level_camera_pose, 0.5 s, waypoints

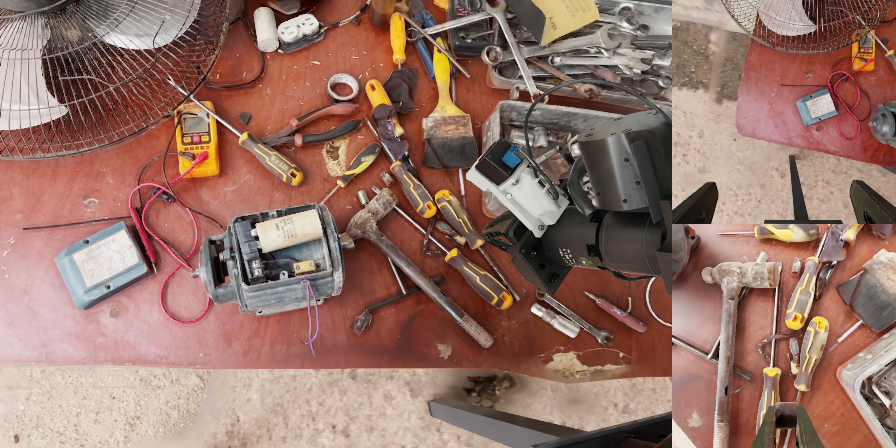R 232 466 143, -32 90 29, 64 -2 76, 14. L -299 267 26, -9 90 44, 98 0 19, 92. Camera 573, 10 95 30, 99 -10 0
R558617286468590529564498576014 L425567257491590544598500519092

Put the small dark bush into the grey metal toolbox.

R578616306471592526559496581007
